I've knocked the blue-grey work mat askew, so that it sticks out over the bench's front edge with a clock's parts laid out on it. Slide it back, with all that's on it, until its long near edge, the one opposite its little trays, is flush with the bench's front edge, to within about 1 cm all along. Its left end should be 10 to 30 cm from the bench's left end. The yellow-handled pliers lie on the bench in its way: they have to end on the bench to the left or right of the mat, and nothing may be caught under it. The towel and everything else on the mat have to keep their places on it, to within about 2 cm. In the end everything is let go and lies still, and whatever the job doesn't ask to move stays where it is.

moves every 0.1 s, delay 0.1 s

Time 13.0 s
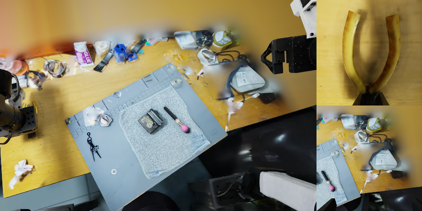C570 R576606323492588547598499518095 L412676293499600501596500529022

L499514496497499500516
L499515495497499499500
L499514495497499499500
L499512495497499499500
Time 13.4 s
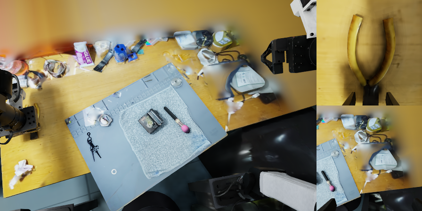C570 R576606323492588547598499518095 L412677293499600501596500529039

L500507497
L500503499
hold
hold
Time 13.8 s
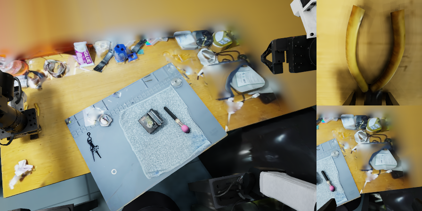C570 R576606323492588547598499518095 L412679292500600499595500530039

R498507495499498500483 L501490499
R496514491498496499483 L501478499
R494522484497494499473 L510469492
R493523482498493499482 L518460487
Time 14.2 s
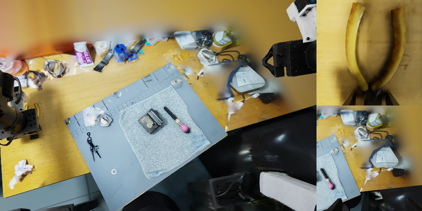C570 R576610321492589544598499519075 L412679291500600498595500530039

R492521482499493499491 L523457484
R490520484500493499482 L530468478502500501500
R490521485500492499482 L533480473
R490522484500492499491 L535490468501498501500
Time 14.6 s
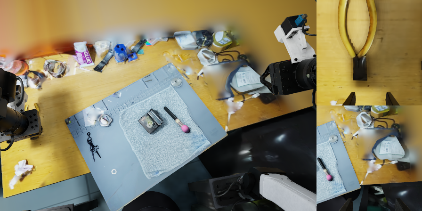C570 R574618314491591540597499524049 L420669288500600502596500529039

R493514490501494499500 L523494474500497501500
R493514491501494499483 L523494476502495502495
R492516490500494499482 L525494476504495502495
R491523485499493499490 L532494472505496503500
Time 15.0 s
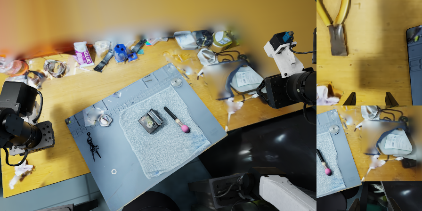C570 R573625309490592537596499529032 L430668279500600502596500529037

R493516489499494499500 L521493481505496502500
R494515489500495499483 L518493483505493503490
R494517489500494499483 L519495479505492504490
R493524483498493499491 L528496473506494504494
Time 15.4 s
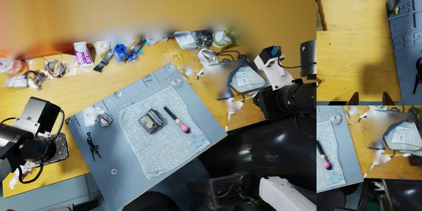C570 R571631305489593534594499533014 L439668273499600506595499530029

R494516488499495499500 L518495481505494503500
R494515489499495499491 L516495482506492504490
R493518489499494499491 L517495480506491504490
R493524484498494498500 L525495474507494505494
